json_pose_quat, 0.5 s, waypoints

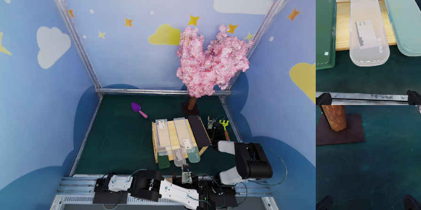R 376 -317 69, 83 -7 -55, -6 -100 4, 92. L 52 -100 73, 78 4 -62, 7 -100 1, 92. Camera -123 57 899, 64 -1 -77, 1 -100 2
{"right": {"position": [0.376, -0.317, 0.069], "rotation": [0.030, 0.880, -0.017, 0.474], "gripper": 0.092}, "left": {"position": [0.052, -0.100, 0.073], "rotation": [0.008, -0.901, -0.032, -0.433], "gripper": 0.092}}

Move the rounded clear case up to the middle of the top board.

{"left": {"position": [0.092, -0.106, 0.046], "rotation": [0.025, -0.898, -0.059, -0.436]}}
